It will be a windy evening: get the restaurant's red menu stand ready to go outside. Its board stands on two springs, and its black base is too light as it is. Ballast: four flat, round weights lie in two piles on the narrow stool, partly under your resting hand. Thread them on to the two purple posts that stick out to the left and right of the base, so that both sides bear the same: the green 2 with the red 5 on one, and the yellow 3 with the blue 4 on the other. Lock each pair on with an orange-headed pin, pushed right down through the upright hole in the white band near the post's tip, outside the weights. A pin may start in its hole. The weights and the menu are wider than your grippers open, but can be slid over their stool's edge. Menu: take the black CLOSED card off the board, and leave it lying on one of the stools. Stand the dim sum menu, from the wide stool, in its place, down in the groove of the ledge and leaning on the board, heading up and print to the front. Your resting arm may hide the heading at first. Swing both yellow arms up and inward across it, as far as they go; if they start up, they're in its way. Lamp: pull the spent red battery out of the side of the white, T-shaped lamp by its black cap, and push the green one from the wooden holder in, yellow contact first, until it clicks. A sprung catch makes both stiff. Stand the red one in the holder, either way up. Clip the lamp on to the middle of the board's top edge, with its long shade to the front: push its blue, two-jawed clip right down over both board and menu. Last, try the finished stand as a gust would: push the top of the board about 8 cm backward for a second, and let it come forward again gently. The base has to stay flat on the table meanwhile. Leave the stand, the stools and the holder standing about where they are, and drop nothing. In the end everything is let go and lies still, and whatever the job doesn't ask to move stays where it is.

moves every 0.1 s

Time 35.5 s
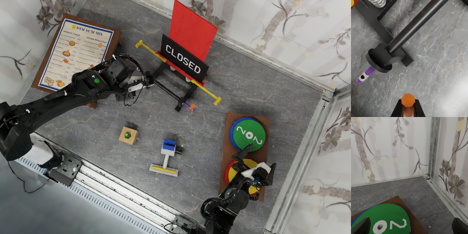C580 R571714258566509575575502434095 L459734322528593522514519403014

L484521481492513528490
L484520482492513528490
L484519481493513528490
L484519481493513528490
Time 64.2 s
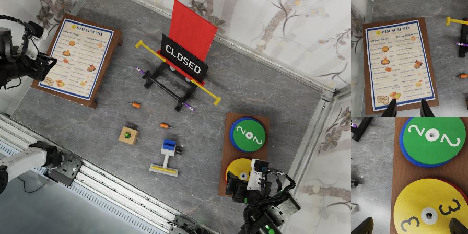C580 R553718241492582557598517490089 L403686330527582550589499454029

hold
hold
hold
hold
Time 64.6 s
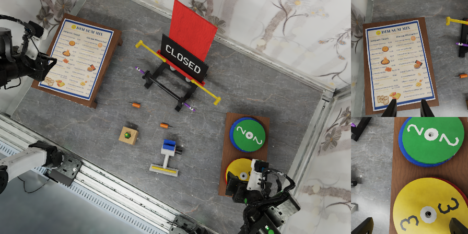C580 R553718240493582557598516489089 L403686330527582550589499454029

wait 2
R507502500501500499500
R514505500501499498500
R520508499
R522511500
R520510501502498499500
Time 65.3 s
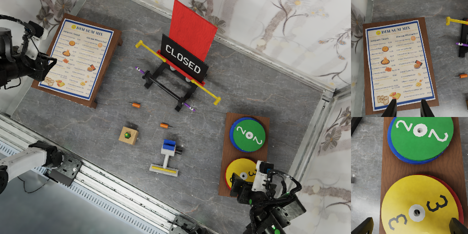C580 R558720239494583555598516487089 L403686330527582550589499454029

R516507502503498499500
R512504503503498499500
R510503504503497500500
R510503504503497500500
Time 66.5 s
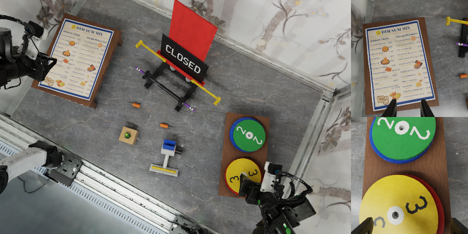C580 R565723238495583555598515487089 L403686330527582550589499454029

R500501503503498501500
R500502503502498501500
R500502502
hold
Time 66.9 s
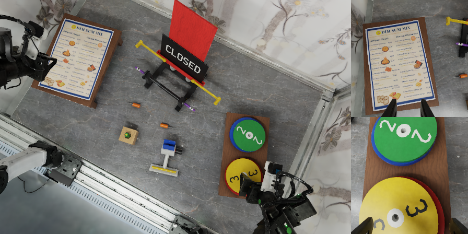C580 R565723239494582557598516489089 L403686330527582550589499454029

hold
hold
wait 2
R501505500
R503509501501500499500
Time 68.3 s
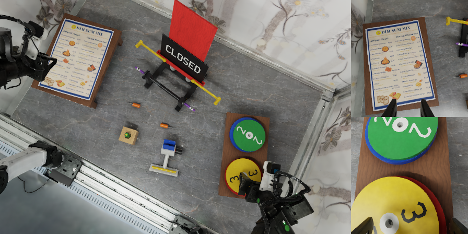C580 R565728239493582558598516489089 L403686330527582550589499454029

R478502501
R475499502
R476498502
R475500501
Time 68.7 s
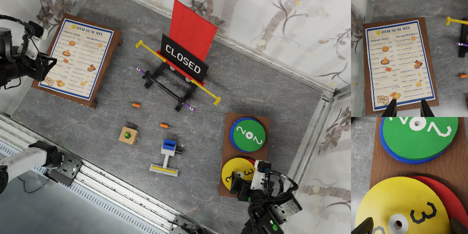C580 R558728241493581558598515490089 L403686330527582550589499454029

R475501501498502501500
R475502500498501501500
R481503498498501502500
R487504496497502502500
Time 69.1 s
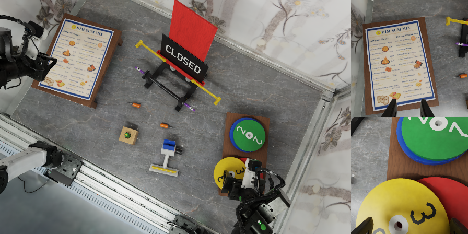C580 R552727242493581559599515492089 L403686330527582550589499454029

R498496495497503502500
R503489494497503502500
R504476495497503501500
R504465497
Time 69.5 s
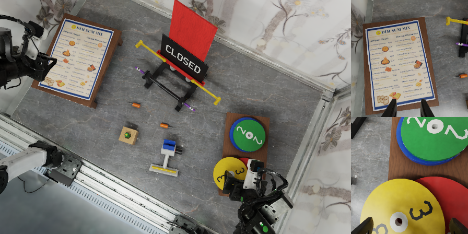C580 R553723242493581559598516490089 L403686330527582550589499454029

R501474498
R498488496
R496500494497501502500
R497501494497501501500
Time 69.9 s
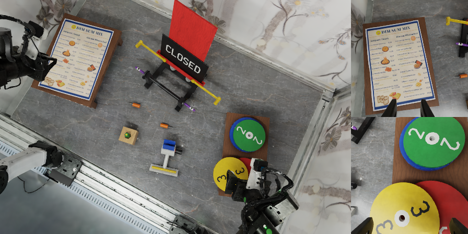C580 R553718242493581559598516490089 L403686330527582550589499454029

R499500496
R499500496
R500499497
R501499498
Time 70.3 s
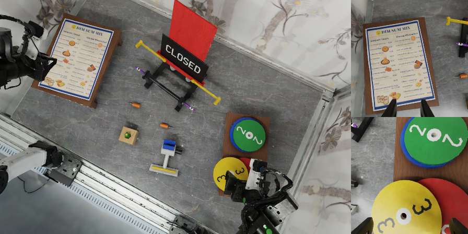C580 R552719241492581558598517490089 L403686330527582550589499454029

R502498499
R502498500
R501497500
R501497501
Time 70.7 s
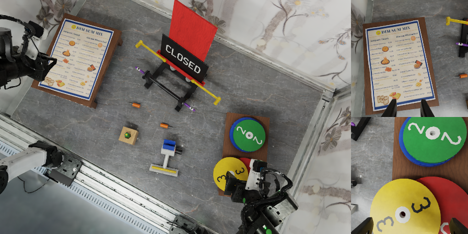C580 R552719241493582557598516489089 L403686330527582550589499454029

R501498501
hold
hold
hold
R502502498496504496500
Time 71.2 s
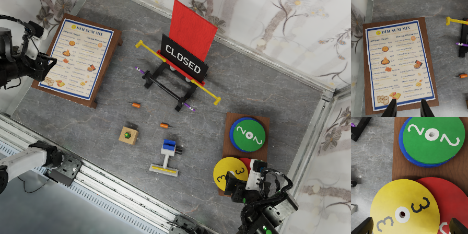C580 R553718241494582557598515488089 L403686330527582550589499454029

R505504495492509490500
R499503495490510484500
R493503496489509481500
R489506495487509480500
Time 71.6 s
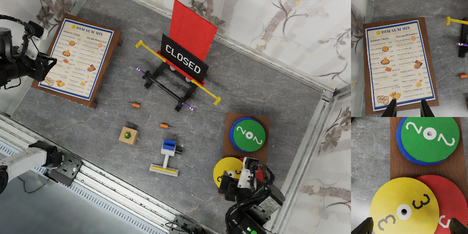C580 R549716241509586550599498485089 L403686330527582550589499454029

R490507494487510479500
R492507493487511478500
R494506492487511478500
R496506491487511477500
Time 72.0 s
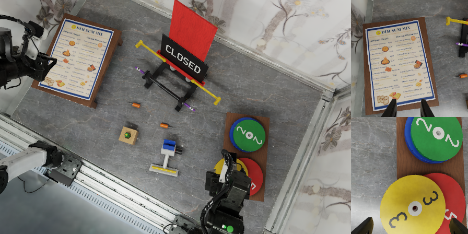C580 R542716242527587541596477487089 L403686330527582550589499454029

R497506489487512477500
R498506489488511476500
R499505490489511475500
R499503491492510474500
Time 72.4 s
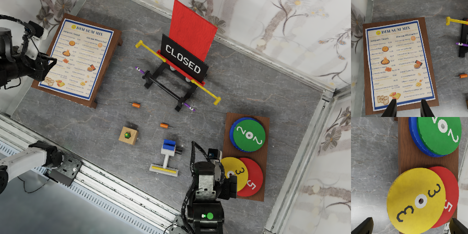C580 R536718240545584530589455490089 L403686330527582550589499454029

R499502492493509473500
R499500492495508473500
R500499492496506472500
R500498492497505472500
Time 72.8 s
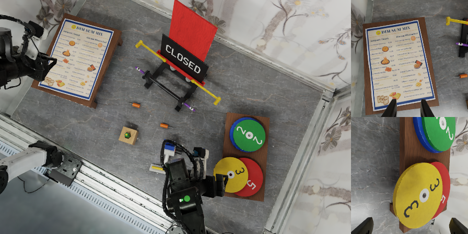C580 R531720240564574523576436493089 L403686330527582550589499454029

R500497492498503471500
R501497491498502471500
R501496491498501471500
R501497491498500472505
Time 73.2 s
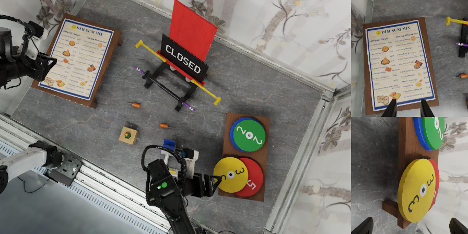C580 R528722238578560520562421497089 L403686330527582550589499454029

R501497492497499473505
R503495493498499478500
R504494495498499481500
R503494496497498482500
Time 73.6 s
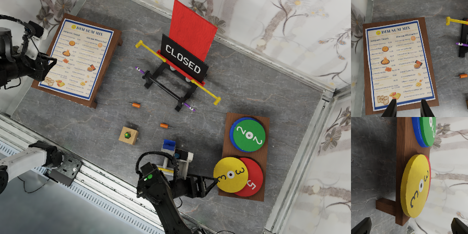C580 R527724237587545518546411499093 L403686330527582550589499454029

R501496497495497482500
R501496497495496483500
R501494497495497483500
R501494497494497483500
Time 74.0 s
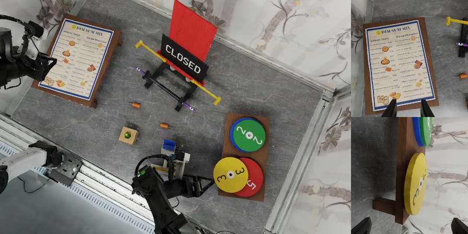C580 R525726236592535517535406502093 L403686330527582550589499454029

R502493498495497485500
R503491498496497489500
R504489498496497491500
R504490499496496492500
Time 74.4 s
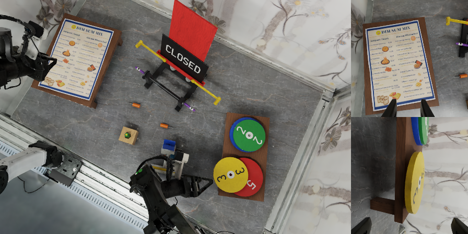C580 R525726236594530517530405502093 L403686330527582550589499454029

R504490499495496492500
R503491499495496492500
R503493498495497493500
R503495498496498495500
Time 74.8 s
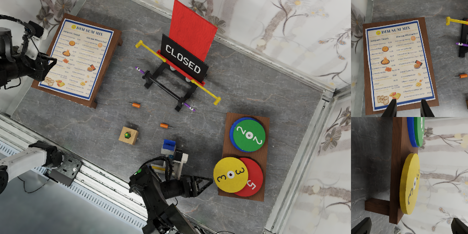C580 R525725236595526519526404505093 L403686330527582550589499454029

R503497498497499497500
R503498498498500498500
R502499498
R501500498
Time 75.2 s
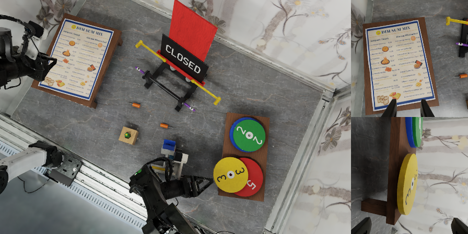C580 R526724236595525519524403506093 L403686330527582550589499454029

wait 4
R508500502
R515500504499499500500
R520500506
R518500508502498502500
R513501511505498503500
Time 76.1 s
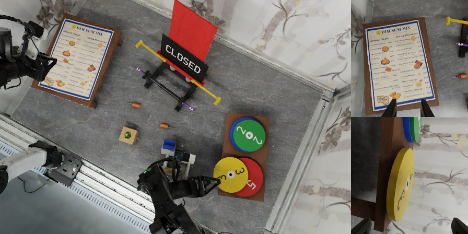C580 R532723235596522516521403512093 L403686330527582550589499454029

R508502512505497503500
R507503511505498504500
R506503510506498504500
R506502509507499504500
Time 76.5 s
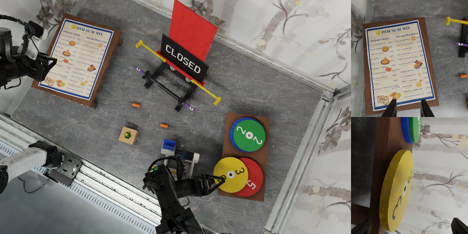C580 R535723236596523516521403513093 L403686330527582550589499454029

R506502509507498503500
R507502509507499503500
R504502509507499504500
R501502509507499504500
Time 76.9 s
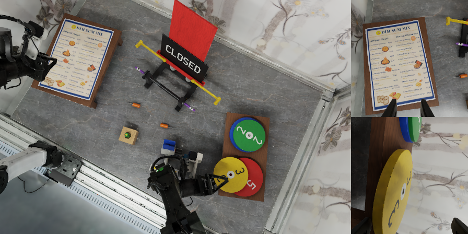C580 R538723236596523516521403513093 L403686330527582550589499454029

R498502509508498503500
R498502508508498503500
R499501508508499503500
R499501507507499503500
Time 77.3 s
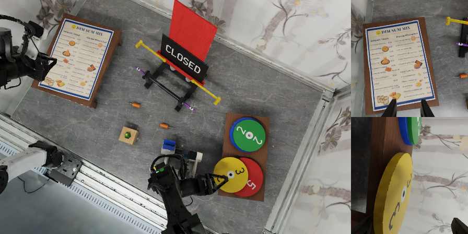C580 R538723237596524518522403511093 L403686330527582550589499454029

R499501506505500502500
R499501504503500501460
R499501502502500501460
R499500501501500500460
